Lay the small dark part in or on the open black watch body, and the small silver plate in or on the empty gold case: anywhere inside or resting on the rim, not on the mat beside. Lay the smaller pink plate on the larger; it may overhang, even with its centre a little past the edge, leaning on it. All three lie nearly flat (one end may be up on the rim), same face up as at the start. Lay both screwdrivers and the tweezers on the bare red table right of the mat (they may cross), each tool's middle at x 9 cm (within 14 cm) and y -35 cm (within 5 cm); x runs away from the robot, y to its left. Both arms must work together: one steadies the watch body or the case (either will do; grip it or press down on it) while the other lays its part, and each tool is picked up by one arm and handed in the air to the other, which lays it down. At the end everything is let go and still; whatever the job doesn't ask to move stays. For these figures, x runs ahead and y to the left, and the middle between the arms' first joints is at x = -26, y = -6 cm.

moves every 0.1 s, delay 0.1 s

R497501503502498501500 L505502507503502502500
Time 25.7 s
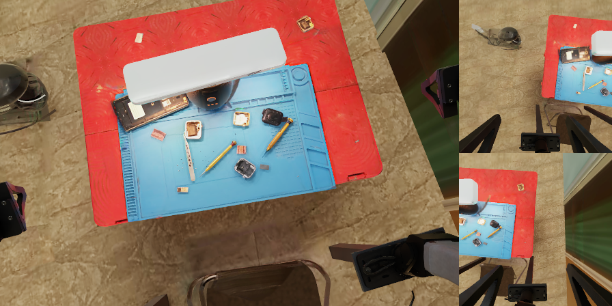C577 R586634310489589544597499525092 L414632264489589545597499525092

R495501506504497502500 L510504515505503503500
R493505506505495503500 L526510521508507503500
R491505505506493504500 L539511525511509503500
R490505504507490504500 L551514526512510502500
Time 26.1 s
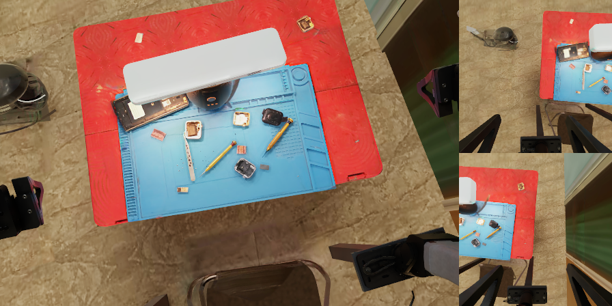C577 R585637312488589544597500526092 L420638268492589545598500517092

R490504503509489504500 L556515529513510501500
R489507503510487504493 L558517532514510500491
R488509503510486505493 L559519533514510498491
R487512503510484505491 L560517533514509497489
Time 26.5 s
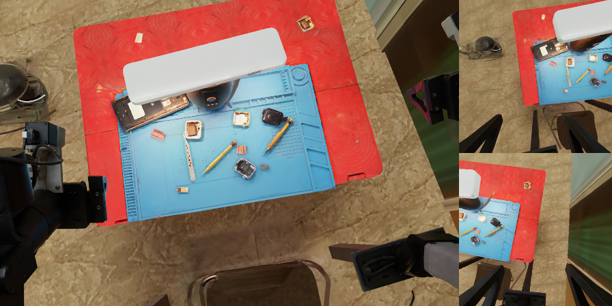C577 R583643312482588544594502535088 L441649274501587549600500498086

R486513504511483505494 L561515534514509496493
R485515503511482504490 L563516535514510495490
R485514503511482504492 L564521536512511495493
R486513504512482504488 L566525535510511495489
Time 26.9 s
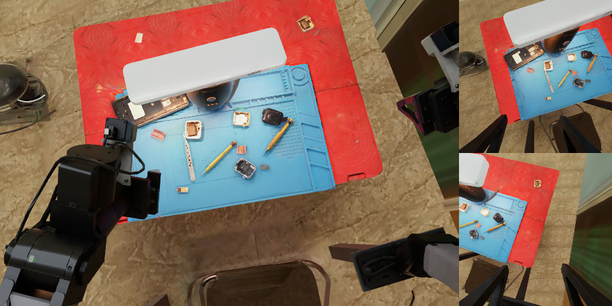C577 R580653311472585544587503549074 L464660282513583554598499479071

R486514504512482505491 L568524534510512495492
R486514503511483504487 L569523533511513495490
R486513503511483504491 L569523532510513494493
R487511503510484504487 L569524531510513495490
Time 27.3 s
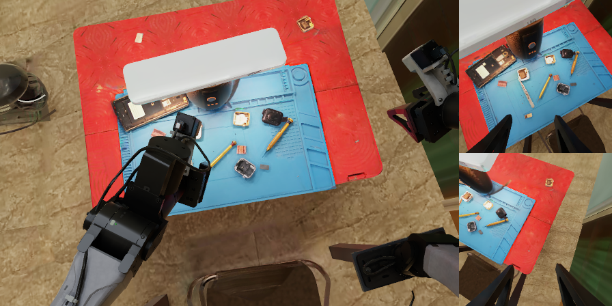C577 R578661311465583543580503560059 L483670288522581554594498465059

R489510502510485504491 L569525530509514495493
R490508502509486504488 L570521529509515495489
R490508501508488503492 L571515530510516495492
R491505500507489503490 L570507532511515494490
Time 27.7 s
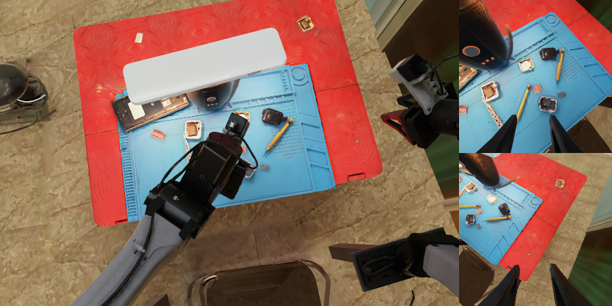C577 R576668311459581542572501569043 L502686293529581551588499452045

R492505500505491503493 L568504531511515494493
R494503498503493503487 L549510521508512496483
R496504497502494502490 L533517512505510498486
R496502497501496502495 L519510507503507498493
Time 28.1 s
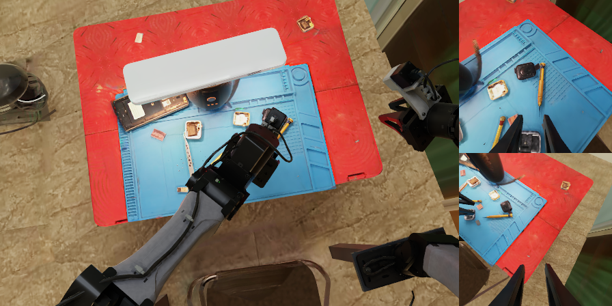C577 R575671310456580541568499574028 L517693300535579551581501442027

R496501498501497503500 L515502506503505497500
R496499499501497503500 L514495505503504497500
R496498499501497503500 L513493505503504497500
R495498499500498503500 L512494504502504497500
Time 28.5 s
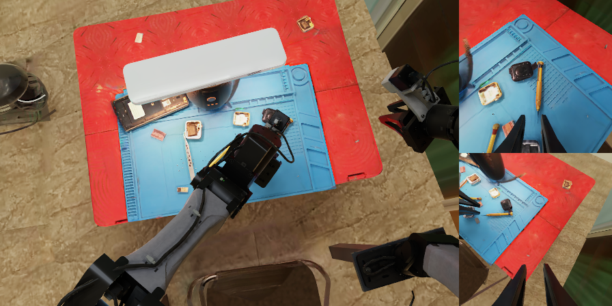C577 R575672310456580541566498575026 L518696300536579550580502440024

R495498499500498503500 L512494504502504497500
R496498499500498503500 L511494504502503497500
R497499499 L509496503502502498500
L506497502
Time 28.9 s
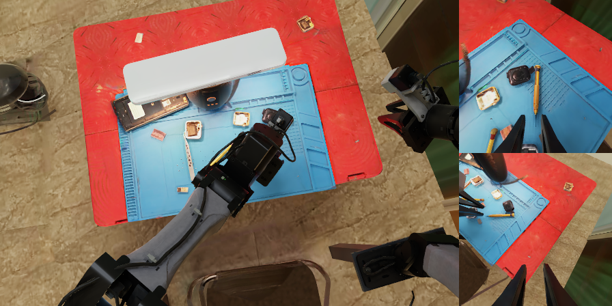C577 R574671310454579541565499576026 L521695301539577551579501438024

L502499501
hold
hold
hold
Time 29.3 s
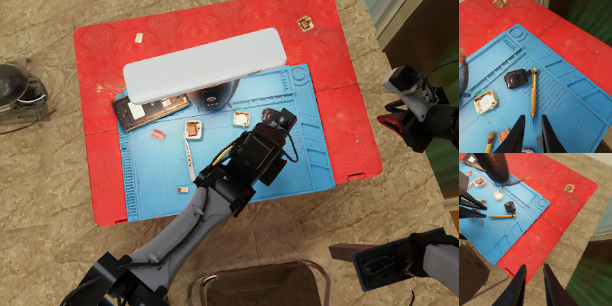C577 R574671310453578540565500576026 L522695301540576551578501438024

L499513500499500501500
L498524500498500501500
L498528499497500502500
L497527498497500502500
L497516499
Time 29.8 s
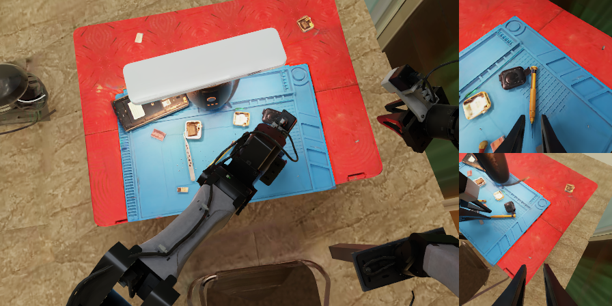C577 R574671310453578540565500576026 L522700302539578549578501437024

L499507500500500500500
L498504500
L498503499
L497505498
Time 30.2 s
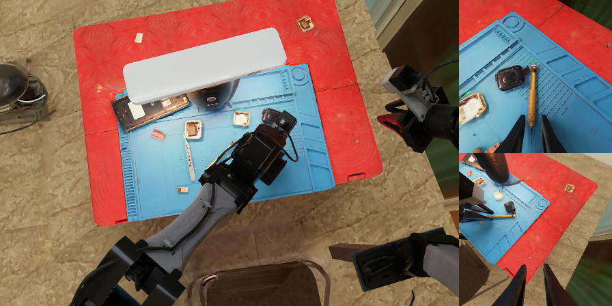C577 R574671310453578540565500576026 L523702302540577550578501437024

L496505498
L496506497
L496506497
L496506497
L496506497
L496506497
L497505497
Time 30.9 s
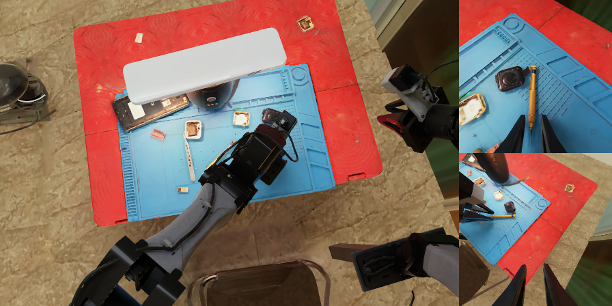C577 R574671310453578540565500576026 L523702302540577550578501437024

L498503498
L499501499
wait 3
L499502499
L498503498
L498503498
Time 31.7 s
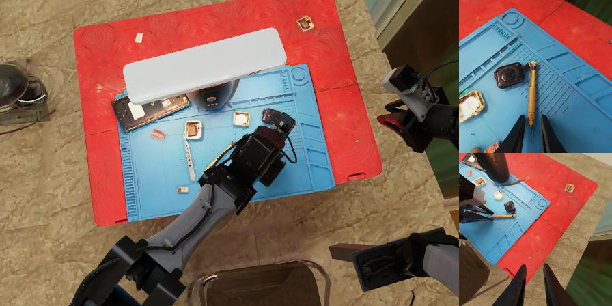C577 R574671310453578540565500576026 L522703301539578549578501437024

hold
hold
hold
L499501499499500501500
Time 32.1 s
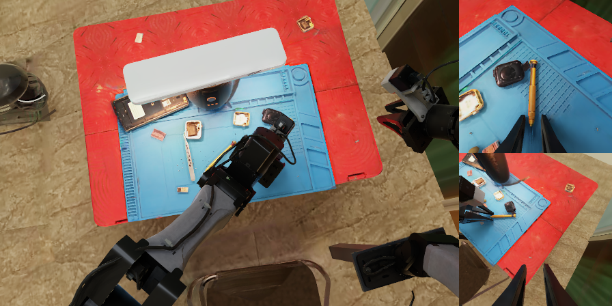C577 R574671310453579540565500576026 L522703301539578549578501437024

L499502498
L499502498
L499502498
L498502499
L498502499
L498502499
L499502498
L499502498
L499502499
L498502499
L498502499
L499502499
L499502498
L499502499
L499501499
L498502499
L499501499
L499501499
L499502499
L499501499
hold
L499501499499500501482
L500500500499500501482
L500500500499500500493
hold
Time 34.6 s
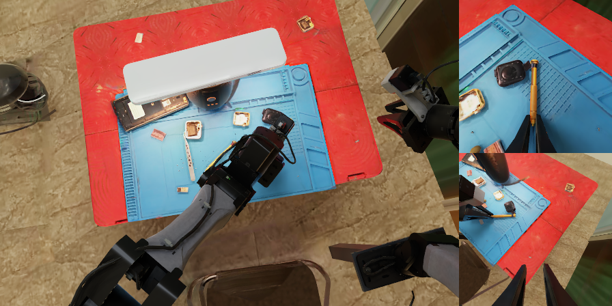C577 R574671310453579540565500576026 L522703301538578549578501437009

hold
hold
L510468510507500493500
L518436521515500487500
L517433519515500487500
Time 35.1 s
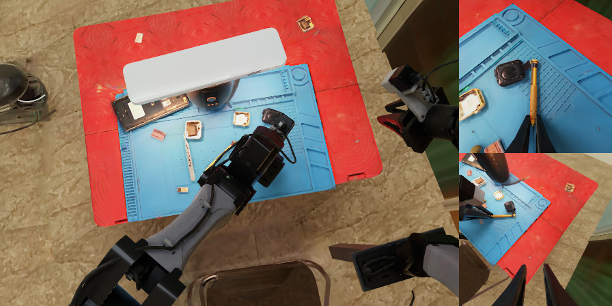C577 R574671310453579540565500576026 L522703301538579549578501437009

L516429519516500487500
R490499496498495502500 L516432515515501487500
R480499491495489504500 L515438512513502487500
R467501484490481505500 L517444507513511489500
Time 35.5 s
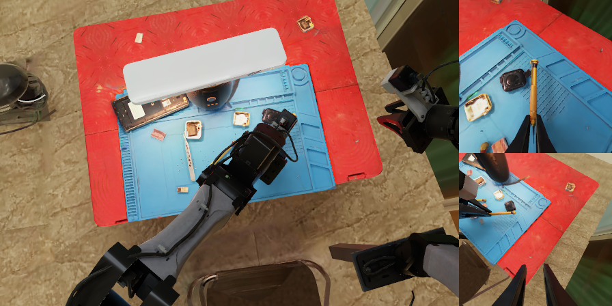C577 R574672309453579538564501577026 L523698302541576551578501437009

R456499478487474507500 L518446503515519492500
R451498472484470508500 L519444501518527495500
R452498468483469508500 L518442501521532496500
R454498467483470507500 L516441502523534497500
